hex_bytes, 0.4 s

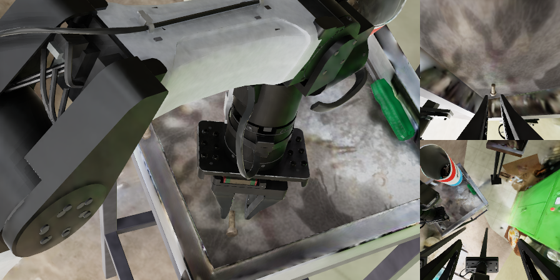R 351 390 195, 13 88 46, 97 -1 -25, 95. L 104 659 283, -3 96 -26, 100 3 -2, 22. Camera 692, 10 87 48, 99 -12 0

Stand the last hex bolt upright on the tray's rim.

80080080080080080000081B7E38897F17F67CBC47
